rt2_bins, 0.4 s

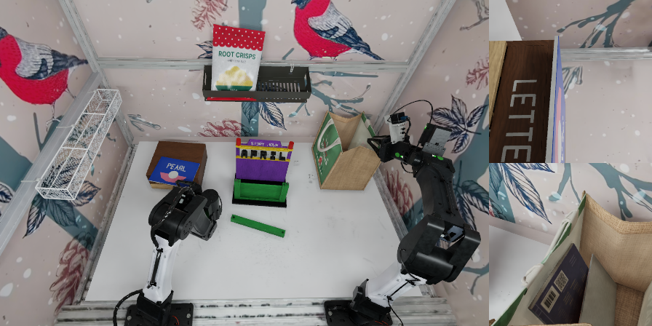R 468 -396 305, 83 38 -40, 41 -91 -3, 21. L 420 286 107, 65 76 -1, 2 0 100, 37. Camera -128 72 919, 63 -3 -78, -2 -100 2

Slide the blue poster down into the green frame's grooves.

0 123 129 130 127 129 128 195 129 128 128 128 128 128 156
